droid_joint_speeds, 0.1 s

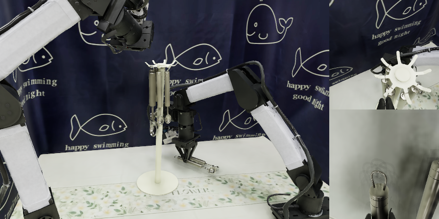R joints 38 132 106 -69 -1 -1, 333 -96 34, -7 -3 -100, 63 -78 -3, 15. L joints -72 83 117 -67 -38 -21, 200 81 473, 80 -44 -41, -49 -87 -1, 0. Camera -523 178 550, 92 -20 -33, -21 -98 1

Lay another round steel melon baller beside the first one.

[0.01, 0.00, -0.10, 0.10, 0.00, 0.00, 1.00, -0.01, 0.04, 0.00, -0.03, 0.01, 0.03, 1.00]
